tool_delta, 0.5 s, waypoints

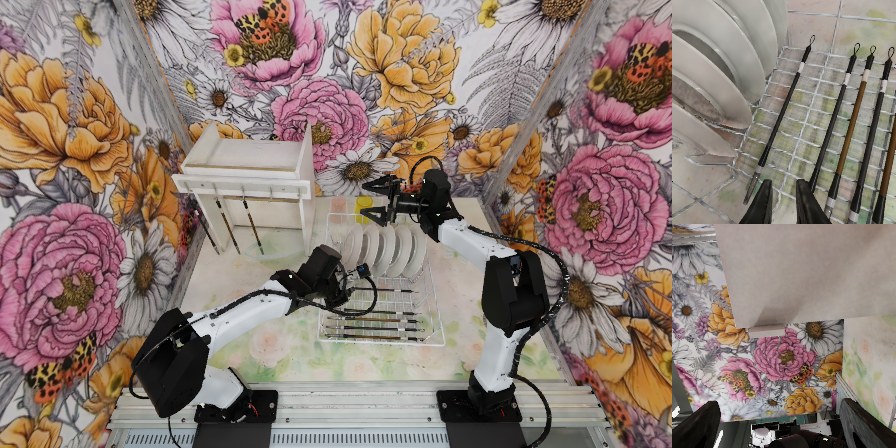R 82 563 572, -99 3 15, 2 100 -8, 87. L 40 728 391, 59 72 37, 32 21 -92, 18. Camera 873, 0 76 65, 100 0 0

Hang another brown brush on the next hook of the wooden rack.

R490482491502498493499 L522561542470472515499
